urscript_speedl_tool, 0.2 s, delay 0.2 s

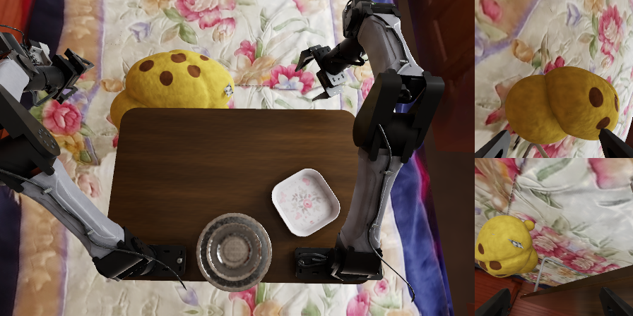R 190 700 415, -44 90 -3, 47 20 -86, 92. L -453 709 445, 22 81 54, 71 -51 48, 92. Camera 1187, -1 96 27, 100 1 0

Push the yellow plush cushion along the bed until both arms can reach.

speedl(in_tool([0.078, -0.031, 0.105, 0.14, -0.01, 0.37]), a=5) # right
rq_move(0) # right
speedl(in_tool([0.037, -0.061, 0.112, -0.08, 0.05, -0.15]), a=5) # left
rq_move(0) # left
